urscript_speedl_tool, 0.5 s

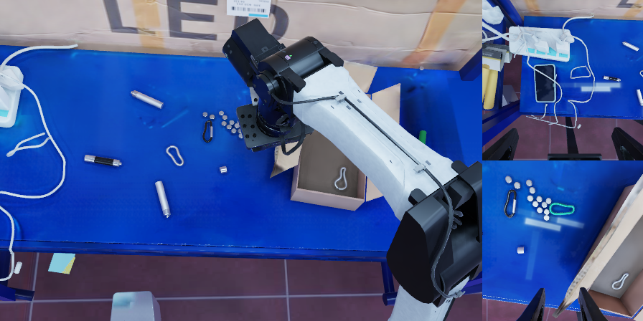R 105 733 340, 4 99 12, 96 -7 26, 36. L -361 558 264, -2 90 44, 100 0 3, 95. Camera 853, 7 92 38, 100 -8 0

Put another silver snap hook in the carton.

speedl(in_tool([0.053, -0.132, 0.041, 0.08, 0.02, -0.35]), a=5) # right
rq_move(146) # right
speedl(in_tool([0.000, 0.000, 0.000, 0.00, 0.00, 0.00]), a=5) # left
rq_move(0) # left
